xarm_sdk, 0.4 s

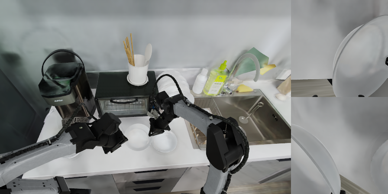R 271 -59 124, -19 48 -86, 28 -81 -51, 5. L 207 72 156, 34 -43 -84, 43 -72 54, 40. Camera -113 -20 813, 68 0 -73, 3 -100 3
right.set_servo_cartesian([271.0, -58.6, 123.7, -149.3, 1.1, 19.7])
right.set_gripper_position(45)
left.set_servo_cartesian([206.8, 72.5, 155.6, 147.1, -3.5, 32.9])
left.set_gripper_position(365)

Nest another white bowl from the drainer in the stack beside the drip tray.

right.set_servo_cartesian([271.4, -59.3, 124.7, -149.5, 0.8, 19.9])
right.set_gripper_position(0)
left.set_servo_cartesian([219.4, 58.4, 122.8, 146.2, -4.3, 33.4])
left.set_gripper_position(376)
